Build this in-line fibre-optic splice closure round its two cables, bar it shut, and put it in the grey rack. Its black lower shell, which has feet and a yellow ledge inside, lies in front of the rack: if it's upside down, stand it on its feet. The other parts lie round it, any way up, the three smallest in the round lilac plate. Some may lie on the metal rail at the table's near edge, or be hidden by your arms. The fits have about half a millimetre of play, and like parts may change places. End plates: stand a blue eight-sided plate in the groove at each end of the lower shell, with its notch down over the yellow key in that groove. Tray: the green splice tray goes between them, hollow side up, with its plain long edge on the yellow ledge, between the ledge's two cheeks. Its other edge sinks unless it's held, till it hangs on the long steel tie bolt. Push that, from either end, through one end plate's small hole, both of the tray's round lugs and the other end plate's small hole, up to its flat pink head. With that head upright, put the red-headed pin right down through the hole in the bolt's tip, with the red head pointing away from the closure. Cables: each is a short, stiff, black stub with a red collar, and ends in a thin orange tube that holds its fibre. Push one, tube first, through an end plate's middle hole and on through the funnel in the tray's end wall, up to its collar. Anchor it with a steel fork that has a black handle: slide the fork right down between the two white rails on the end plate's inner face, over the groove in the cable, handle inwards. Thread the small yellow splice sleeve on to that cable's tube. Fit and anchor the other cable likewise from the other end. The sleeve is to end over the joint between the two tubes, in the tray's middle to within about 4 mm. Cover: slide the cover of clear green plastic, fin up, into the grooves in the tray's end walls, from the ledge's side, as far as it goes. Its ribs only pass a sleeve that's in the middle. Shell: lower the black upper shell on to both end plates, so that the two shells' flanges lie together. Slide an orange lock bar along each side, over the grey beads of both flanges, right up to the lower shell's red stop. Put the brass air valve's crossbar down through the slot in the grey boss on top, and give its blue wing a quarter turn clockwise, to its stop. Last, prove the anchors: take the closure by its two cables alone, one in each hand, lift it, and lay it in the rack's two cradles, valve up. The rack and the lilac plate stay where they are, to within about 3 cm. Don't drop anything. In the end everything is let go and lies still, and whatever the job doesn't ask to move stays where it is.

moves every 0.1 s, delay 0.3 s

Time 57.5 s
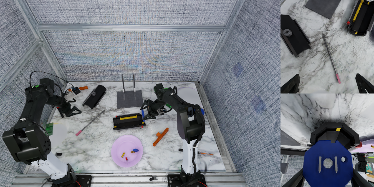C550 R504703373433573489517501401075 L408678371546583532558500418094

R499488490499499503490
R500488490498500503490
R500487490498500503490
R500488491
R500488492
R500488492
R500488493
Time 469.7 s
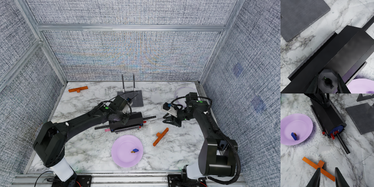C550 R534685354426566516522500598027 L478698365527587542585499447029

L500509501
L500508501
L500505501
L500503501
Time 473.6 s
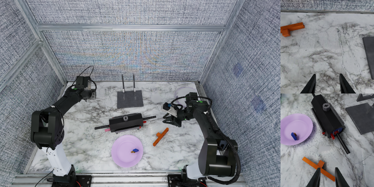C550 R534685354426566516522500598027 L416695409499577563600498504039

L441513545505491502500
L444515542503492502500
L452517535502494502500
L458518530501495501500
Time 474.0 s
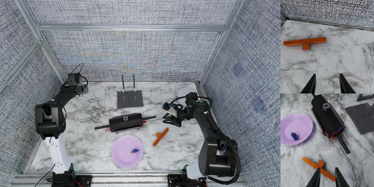C550 R534685354426566516522500598027 L393700427488572568598498519039

L472522518499497501500
L481523511
L491522504
L495517503
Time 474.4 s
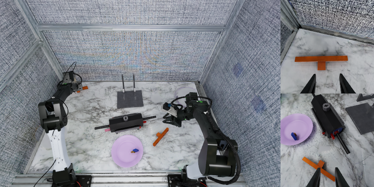C550 R534685354426566516522500598027 L379706438482569570596499527039

L497508503
L497503502
L497504501
L498505499
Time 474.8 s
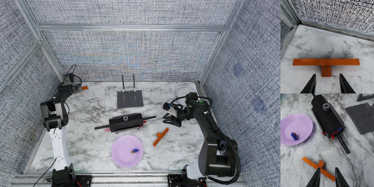C550 R534685354426566516522500598027 L374713440480570568596499529039

L498506499
L498505499
L498505499
L498506499
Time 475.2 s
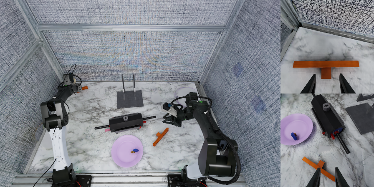C550 R534685354426566516522500598027 L374713441480569569596499529039

L498505499
L498505499
L498505499
L498505499
L498505499
L498505499
L498502499
hold
L499498500
L500497500
L500497500
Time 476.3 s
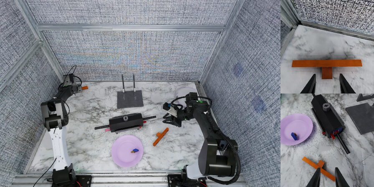C550 R534685354426566516522500598027 L374715441480570568596500528039

L500497500
L500497500
L500498500
L500497500
L500498500
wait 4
L500505499
L500510499
L500516499
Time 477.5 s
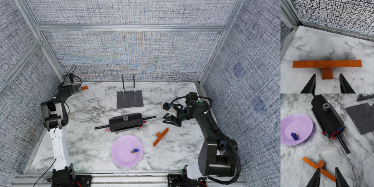C550 R534685354426566516522500598027 L374714441480570568596500528039

L500521499
L500525499
L500526498
L500521498
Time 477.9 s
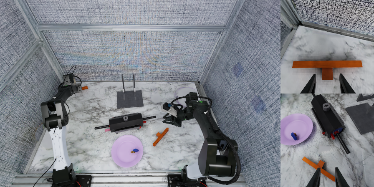C550 R534685354426566516522500598027 L374715441480570569596500528039

L500517499
L501511500
L501508500
L501507499
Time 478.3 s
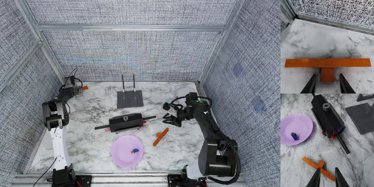C550 R534685354426566516522500598027 L374721440480571568596500528039

L501508498
L501508498
L501508498
L501508497
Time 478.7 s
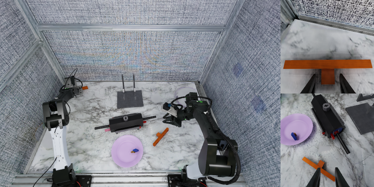C550 R534685354426566516522500598027 L373721441480570568596500528039

L501508497
L501508497
L501508498
L501508498
L501506498
L501505499
L501505499
L501505499
L501505499
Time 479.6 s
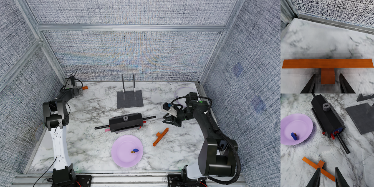C550 R534685354426566516522500598027 L373722441480570568596500528039

L501505499
L501505499
L501505499
L501503499
L501502499
L501502499
hold
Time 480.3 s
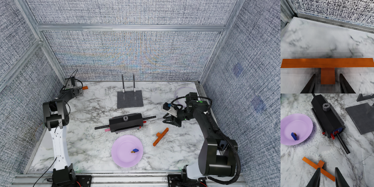C550 R534685354426566516522500598027 L374723441480570568596500528039

hold
hold
L500500500500500500462
L500500500500500500462
L500500500500500500480
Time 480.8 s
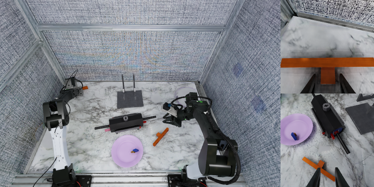C550 R534685354426566516522500598027 L374723440480570568596500528039

L500500500500500500479
L500500500500500500480
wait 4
R497506509500496498513 L500489500
R494512518500492496513 L500478500
R491521536500483489507 L505461491499498499490
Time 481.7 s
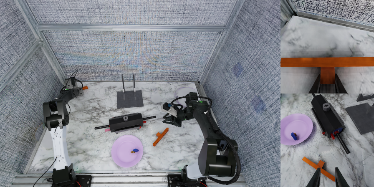C550 R534685354426566516522500598027 L374723440480571568596500528022

R488528546501474483500 L509445482498496498490
R485535546501470481500 L517430464497491496490
R485540537500469481500 L521417452498487496490
R486541517499476485500 L528416443499483496490
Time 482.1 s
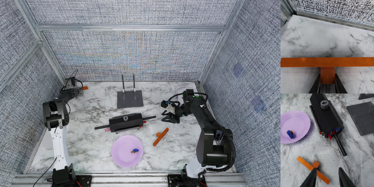C550 R532687359427568511516501599039 L374723440480571567596500528022

R486539506498482490500 L532422440500481496490
R489531494497489493500 L532440433499479497490
R490524495498494496500 L530455427497478497490
R492518497500497497500 L528466423496478498490
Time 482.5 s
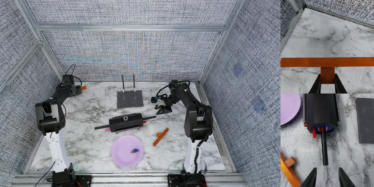C550 R526698376438578494487497599039 L379710427479577560593498536022

R494517497500498498500 L527468422497478500490
R497515497499499498500 L527470422499480502490
R498511498 L527472421501481503490
R499509498 L526477421502484504490
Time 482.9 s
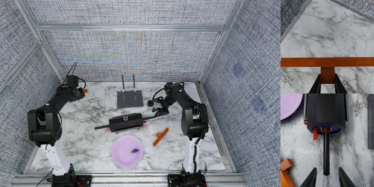C550 R522705375442580488479499598039 L392697403472581551585497552022

R499509496498499497500 L525482421503486505490
R499508496497499497500 L525487422504490506490
R499508495497499498500 L525491422505493507490
R499508495497499498500 L527497428507498508490
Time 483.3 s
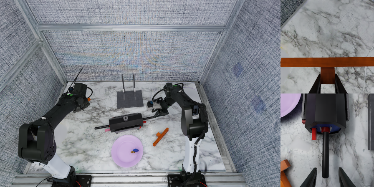C550 R521706376442580489478497598039 L405693380466583545579499561022

R499508496497499498500 L529502433509502508490
R500508496497499498500 L531510442509508507490
R500508496497499498500 L532514450510512506490
R499508496497499498500 L521515452509516504490
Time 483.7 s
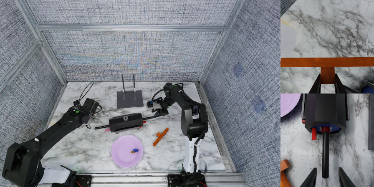C550 R521707376442581489478497598039 L419694357465580548581500559022

R499508495497500498500 L513513452510519502490
R500508495497500498500 L508512462509517501490
R500508496497499498500 L509514473509516500490
R499508495497499498500 L510511495507508501490
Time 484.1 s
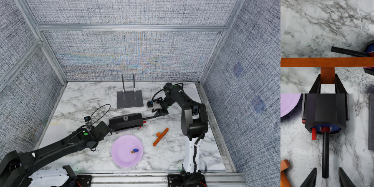C550 R521707376442581489478497598039 L432704338473578557592503539022

R499508496497499498500 L510507509507502501490
R499508496497499498500 L511498517507499500490
R500508496497499498500 L509495517507498500490
R499508496497499498500 L504490514507498500490
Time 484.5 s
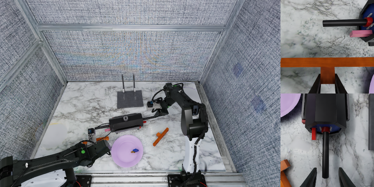C550 R521707376442581489478497598039 L437712328485577562598502521022

R500508496497499498500 L501487511507498500490
R500508496497500498500 L498486508506499501490
R499508496497499498500 L497486507506499501490
R499508496497499498500 L496486506506498502490
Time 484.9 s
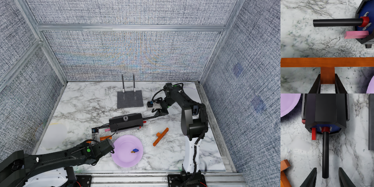C550 R521707376442581489478497598039 L440715331486576563598501521022

R499508496497499498500 L495487506506498502490
R499508495497499498500 L495487506505498502490
R499508496497499498500 L495487506505498502490
R500507496497500498500 L495487506505498502490
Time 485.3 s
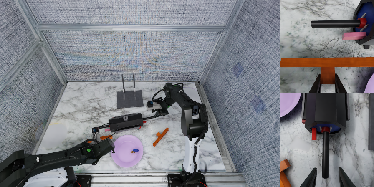C550 R521707375442581489478498598039 L440714331486576564598500521022

R500507496497500498500 L495487505505498502490
R500507496497500498500 L496487505505498502490
R500507496497500498500 L496487505505498501490
R500507496497500498500 L496488504505498501490
R500507496497500498500 L496488504504499501490
R500506496 L496488504504499501490
R500505497 L496489504504499501490
